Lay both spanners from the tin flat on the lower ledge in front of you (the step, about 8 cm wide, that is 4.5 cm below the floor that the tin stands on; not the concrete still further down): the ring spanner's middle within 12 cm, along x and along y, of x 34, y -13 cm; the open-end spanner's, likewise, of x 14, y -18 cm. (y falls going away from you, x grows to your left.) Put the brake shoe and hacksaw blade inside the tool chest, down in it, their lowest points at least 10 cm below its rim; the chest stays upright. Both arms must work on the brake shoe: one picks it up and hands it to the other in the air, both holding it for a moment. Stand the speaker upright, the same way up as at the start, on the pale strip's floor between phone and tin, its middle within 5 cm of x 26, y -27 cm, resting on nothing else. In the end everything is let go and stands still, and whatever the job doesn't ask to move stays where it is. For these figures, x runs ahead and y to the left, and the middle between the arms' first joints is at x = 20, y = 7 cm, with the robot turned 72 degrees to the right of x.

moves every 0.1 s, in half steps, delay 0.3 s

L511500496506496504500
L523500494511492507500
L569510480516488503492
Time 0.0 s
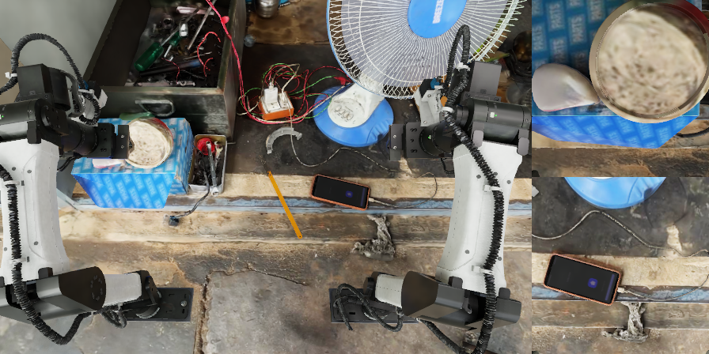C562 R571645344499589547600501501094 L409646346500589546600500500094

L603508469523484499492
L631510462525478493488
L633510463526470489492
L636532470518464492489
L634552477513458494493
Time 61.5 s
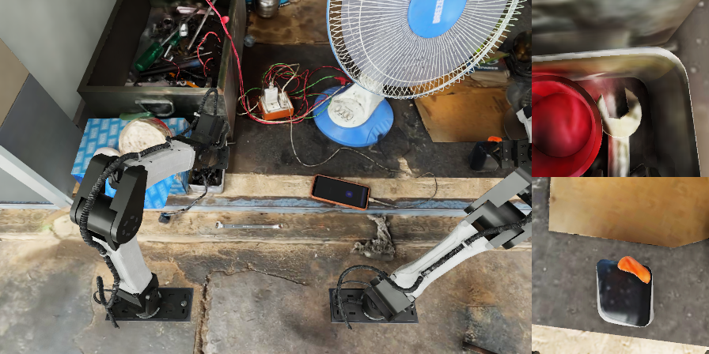C562 R655684369499580560599492512093 L455710380504587550599501489024

L502522493
L502522493
L502522493496500499492
L502522493496500499492
L502524493494500500486
L499524490494500502488
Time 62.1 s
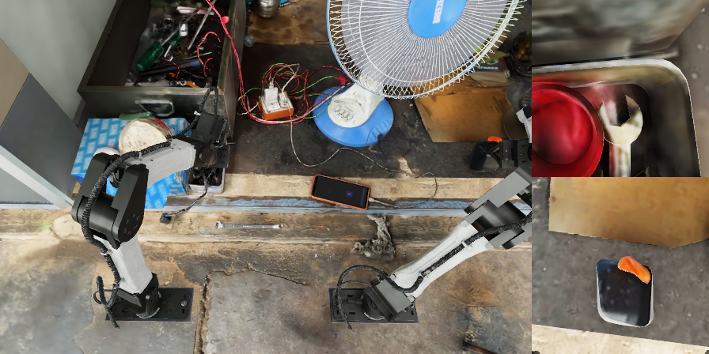C562 R655684369499580560599492512093 L455710381504587550599502489023

L499522490494500502491
L498522488492500503491
L498524488492500503495
L499522490494500502495
L499516490494500502495
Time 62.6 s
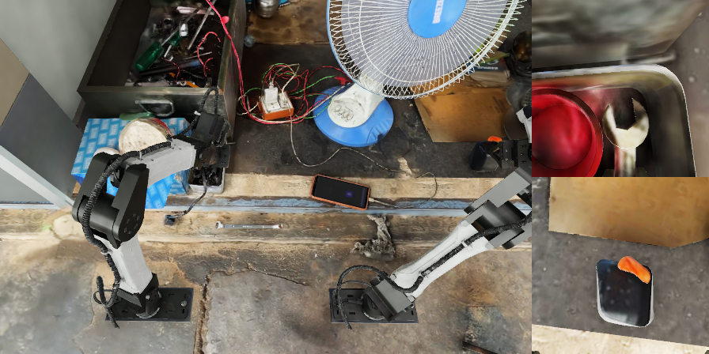C562 R655684369499580560599492512093 L456710382505586551599501489011

L498512488492500503490
L498512488492500503490
L498512488492500503490
L499512490494500502490
L499512490494500502490
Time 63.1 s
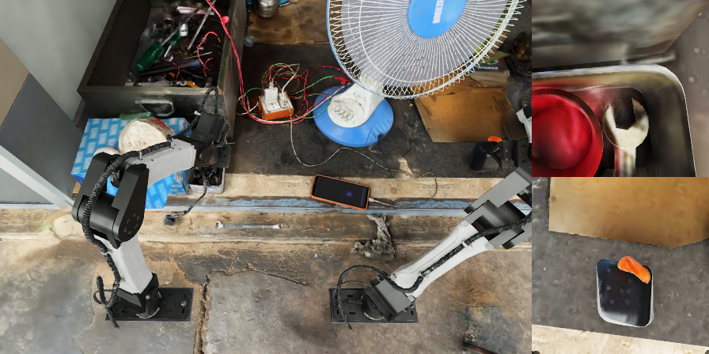C562 R655684369499580560599492512093 L456710382505586550599501489011

L499512490494500502490
L498512488494500502490
L498512488494500502490
L499512490494500502490
L499512490494500502490
L499512490494500502490
L499512490494500502490
L499510490494500502490
L499510490494500502490
R501510510501500504500 L498490488
R504520518500502506500 L496468489
R507544527497502510500 L496444489
R506566536494502513500 L499426490
R502578542493502515500 L499398490505498502490
R492580545493500515500 L495374491512496504490
R485572549494496513500 L497346486519498506490
R483564548496494508500 L502328480522502507490
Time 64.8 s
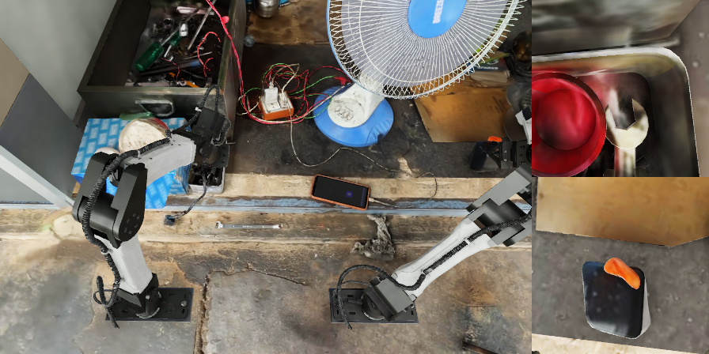C562 R658690371497580559599495511093 L455709379502590544599503489011

R486546539498494505500 L547348459516524497490
R488536527498496505500 L584378437506542487490
R496514518 L621436423504564486490
R494502508 L648478420506578485490
R491498503 L659514416504584488490
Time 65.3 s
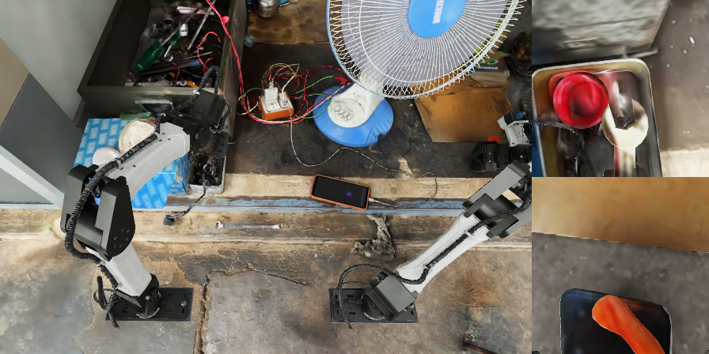C562 R657704378490582556599502514093 L457690376501589546599506486011

R491500503 L661536415501588489490
R491500503499500503492 L662532423506586485490
R491500503499500503492 L662534430509586482490
R491502503499500503484 L663534432512586479490
R489502504499500503484 L668528434515586476490
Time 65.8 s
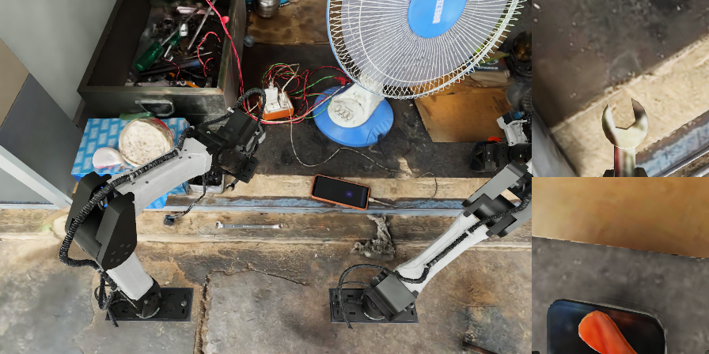C562 R658705379491582556599501514091 L483694358521592533582502443011

R489502504499500503484 L675522438516584471490
R491502503499500503484 L680516438517584469490
R491502503499502503484 L680514440516584465490
R494502502498502501484 L679512441515582463490
R494502502498502501484 L652518450514570466490
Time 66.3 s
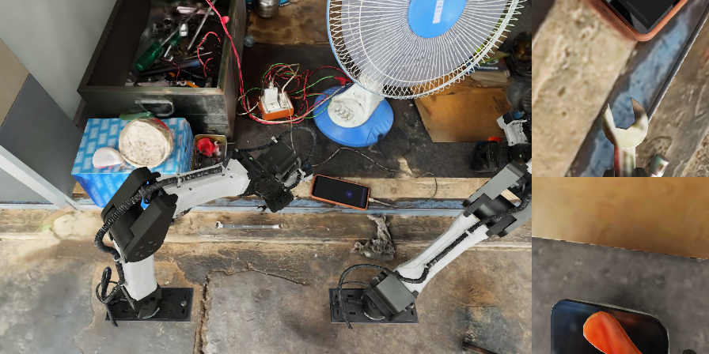C562 R657704379490582557599502515065 L509708342536592515544498410011

R494502502498502501492 L625526457511556469490
R494502502498502501492 L581530483513532476490
R494502502498502501492 L552528510515512482490
R494502502 L541508522514504480490
R494502500 L536498524514504478490
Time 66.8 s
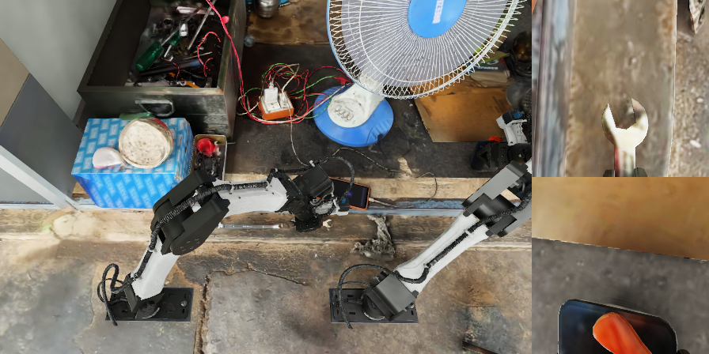C562 R657704380490582557599502515061 L531723331544590498505496400011

R494502500 L529500517511504483490
R494502500 L523500511510504486490
R494502500 L509504501506504492490
R494502500 L499508496501504497490
R494502500 L498508494
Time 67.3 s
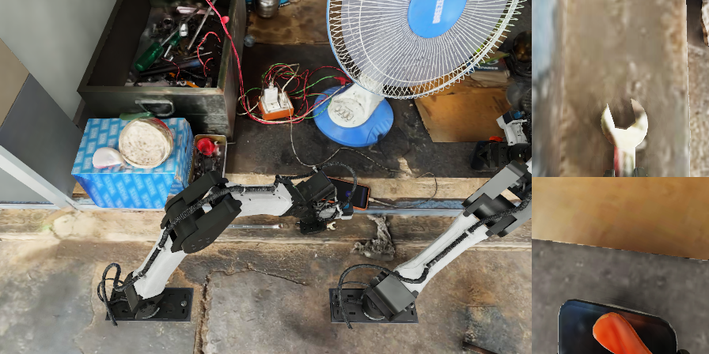C562 R657704380490582557599502514061 L535727332548588500502499400011

R494502500 L498508494
R494502500 L498508494
R494502500 L498508494
R494502500 L498508494
R494502500 L498508494
R494502500 L498508494
R496502499 L498508494
R496502499 L498508494
R496502499 L498508494
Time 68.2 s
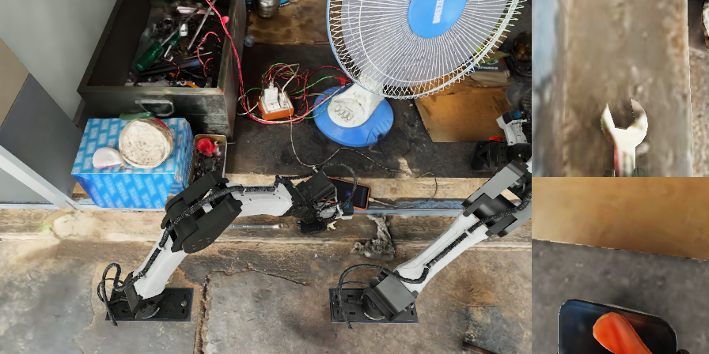C562 R657704380491582557599502513061 L536727332549587501501500400011

R494502500 L498508494
R494502500 L498508494
R496502499 L498508494
R496502499 L498508494500502500515
R496502499 L498508494500502500515
R496502499 L498508494500502500513
R496502499 L497508497
R496502499 L497508497
R496502499 L495508498
R481488488496498506490 L496478499
